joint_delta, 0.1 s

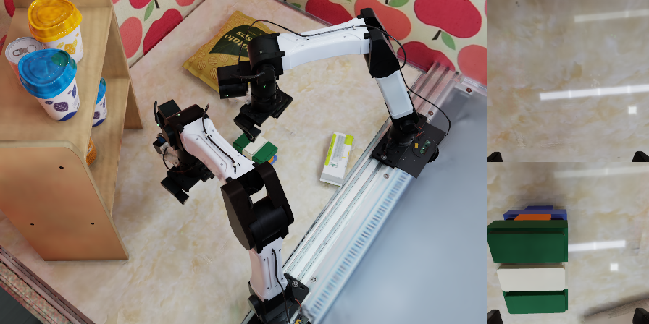R joints 44 116 108 -83 -1 49, 270 -35 130, -4 -2 -100, -8 -100 2, 92. L joints -20 101 84 -74 0 -14, 299 193 118, -1 1 -100, -10 -99 0, 92. Camera -135 607 1170, 31 -43 -85, -80 -59 1

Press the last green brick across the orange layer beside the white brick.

R498446460501504498501 L500500500500500500501
